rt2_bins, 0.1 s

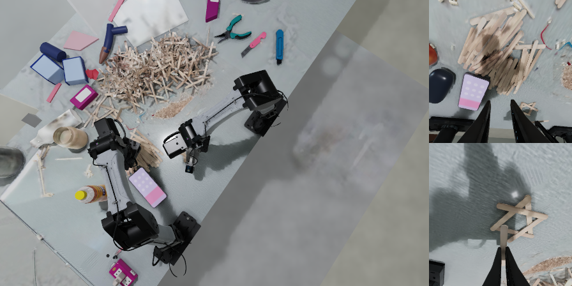R 141 -30 51, -1 -1 -100, 92 40 -1, 8. L 301 146 101, -4 1 -100, 21 -98 -1, 34. Camera 4 45 1093, 8 -12 -99, -81 -58 0

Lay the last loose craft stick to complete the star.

0 127 131 126 128 128 132 245 128 128 128 128 128 129 165
